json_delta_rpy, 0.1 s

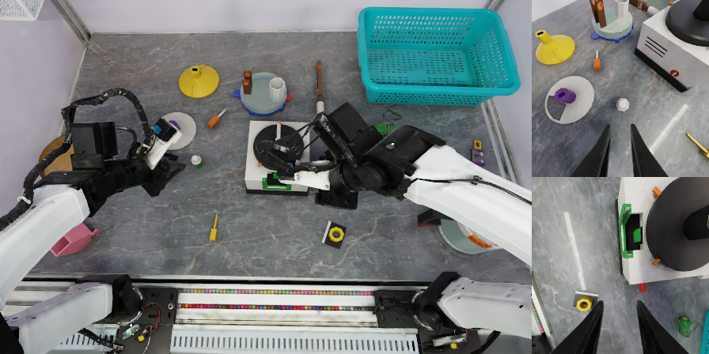R 225 -94 102, 17 27 -95, 98 -12 14, 43. L 293 221 76, 50 -49 -71, -70 -71 -1, 26. Camera 5 -2 693, 38 3 -92, 1 -100 -3

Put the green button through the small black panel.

{"right": {"position": {"x": -8.5, "y": 1.4, "z": -2.8}, "rotation": {"roll": -3.3, "pitch": 1.6, "yaw": -1.8}}, "left": {"position": {"x": -0.2, "y": -0.3, "z": 0.1}, "grip": 0.26}}
